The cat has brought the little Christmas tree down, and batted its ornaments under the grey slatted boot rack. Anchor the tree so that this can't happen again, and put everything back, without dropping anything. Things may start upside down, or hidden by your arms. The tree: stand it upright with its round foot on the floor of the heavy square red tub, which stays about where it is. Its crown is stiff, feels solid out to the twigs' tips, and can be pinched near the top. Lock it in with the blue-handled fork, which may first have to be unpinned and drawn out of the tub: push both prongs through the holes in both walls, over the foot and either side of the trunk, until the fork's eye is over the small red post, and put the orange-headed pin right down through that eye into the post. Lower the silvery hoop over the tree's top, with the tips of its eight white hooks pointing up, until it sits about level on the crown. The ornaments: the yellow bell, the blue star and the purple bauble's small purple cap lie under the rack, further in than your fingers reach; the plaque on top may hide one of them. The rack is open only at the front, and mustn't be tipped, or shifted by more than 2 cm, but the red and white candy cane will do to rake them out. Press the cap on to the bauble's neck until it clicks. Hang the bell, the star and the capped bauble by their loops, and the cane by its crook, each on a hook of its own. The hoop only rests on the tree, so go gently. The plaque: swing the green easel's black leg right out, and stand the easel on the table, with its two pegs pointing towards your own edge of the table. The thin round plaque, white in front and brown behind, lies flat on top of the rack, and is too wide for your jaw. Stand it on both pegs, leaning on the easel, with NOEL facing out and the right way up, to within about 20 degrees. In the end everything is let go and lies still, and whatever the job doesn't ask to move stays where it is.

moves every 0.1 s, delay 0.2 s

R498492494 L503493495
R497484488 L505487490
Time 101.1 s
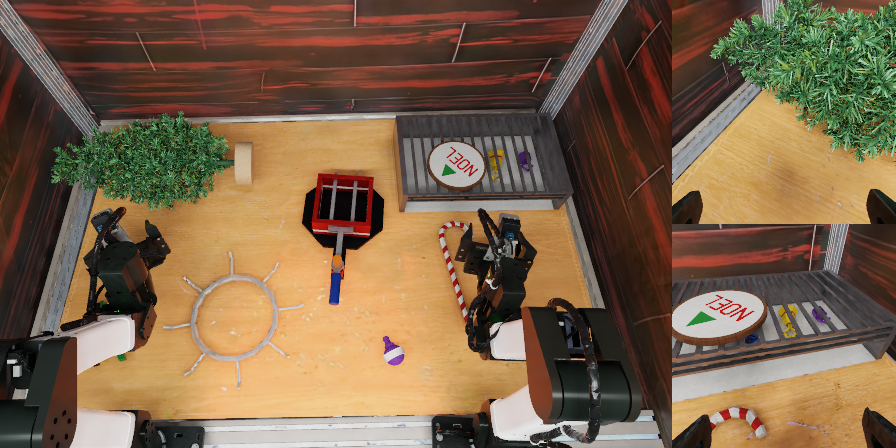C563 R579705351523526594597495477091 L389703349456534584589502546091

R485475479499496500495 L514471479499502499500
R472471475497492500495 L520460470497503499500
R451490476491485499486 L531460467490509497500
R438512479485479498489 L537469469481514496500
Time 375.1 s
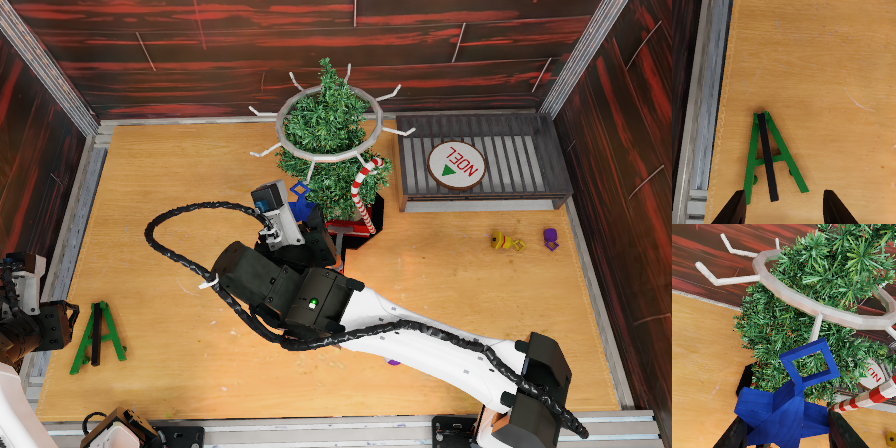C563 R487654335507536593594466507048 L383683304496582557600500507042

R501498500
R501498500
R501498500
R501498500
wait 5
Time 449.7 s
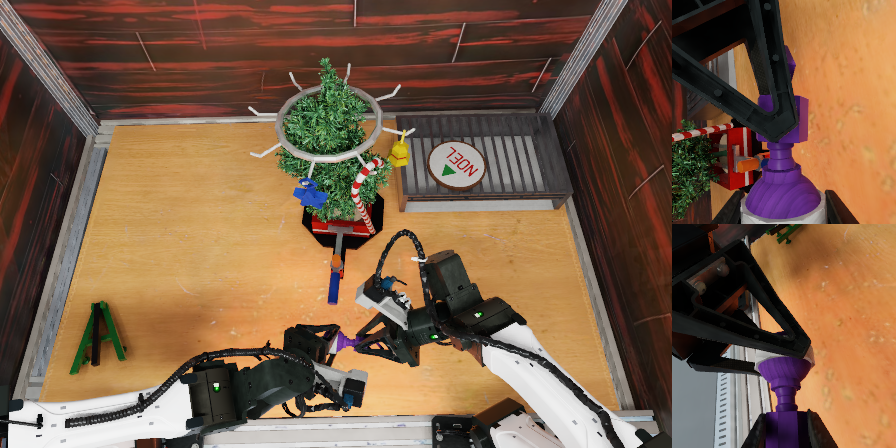C563 R505694293414550488515547587024 L498694294559559554486574434043

L503498500
L503498500
L503498500
L502497500
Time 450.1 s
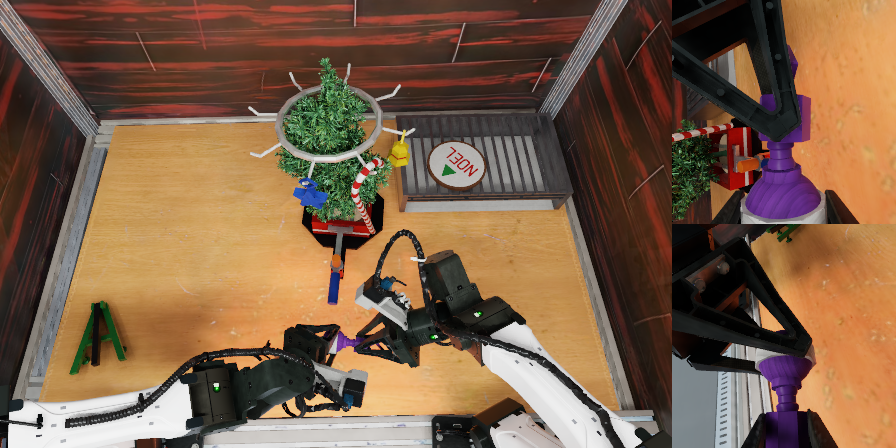C563 R505694293414550487515547587024 L498694294559559554486574434043

L502497500
L502496500
L502496500
L502496500
L502496500
L502496500
L502496500
L502496500
L502497500
L502497500
L502497500
L501497500
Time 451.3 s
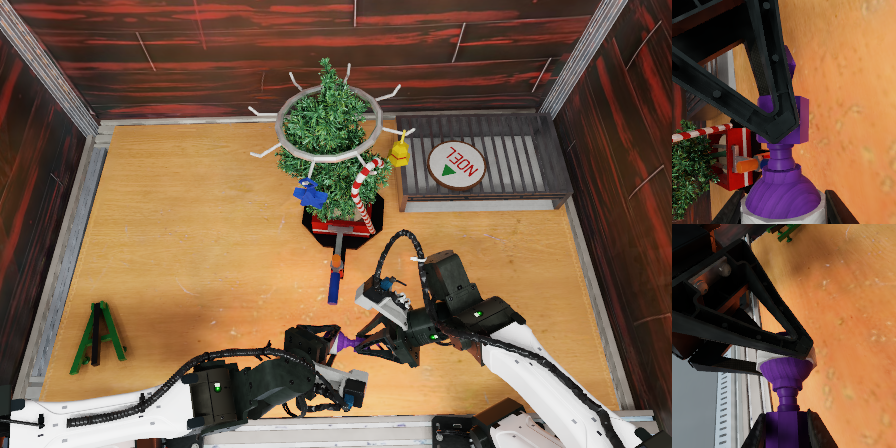C563 R505694293414550487515547587024 L498695294559560554486574434043

L501498500
R498500500 L501498500
R497500500 L501498500
R495501501501501499490 L501498501
R493502502501502498490 L501498501
R492503502501503497490 L500498502
R491503503500504497490 L501497502
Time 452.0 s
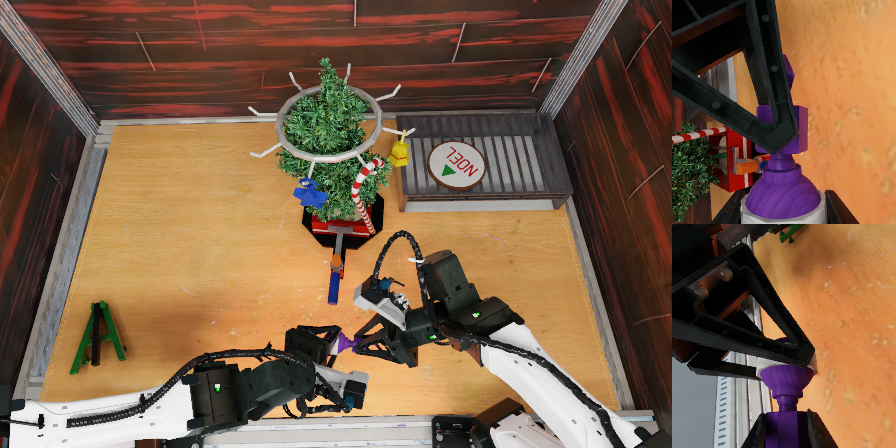C563 R504694293415550487514546588024 L498694294560559554486574434043

R491502503501504498490 L502496502
R492501503500504498490 L502496502
R494501503500503498490 L502495502
R495500503 L504494502500500497490
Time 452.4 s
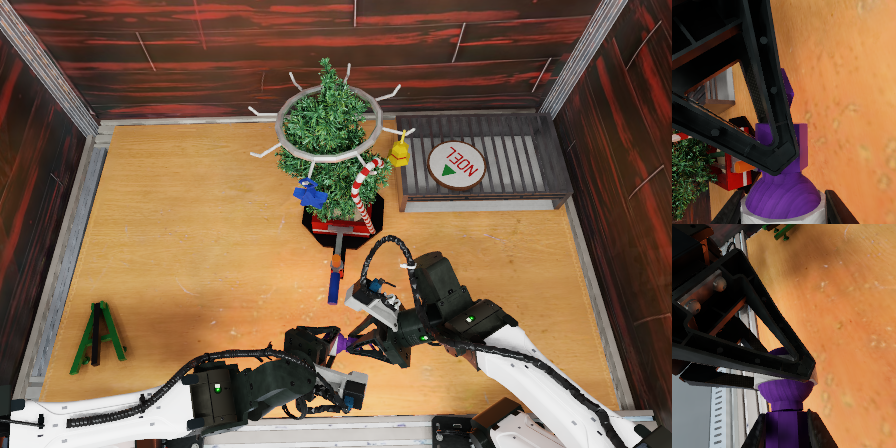C563 R502695293416553489517544588024 L498695294559561554485573434043

R495499503 L505493502500500496490
R495498503 L505492502500500496490
R496498503 L505492502500501496490
R496498503 L506492502501501495490
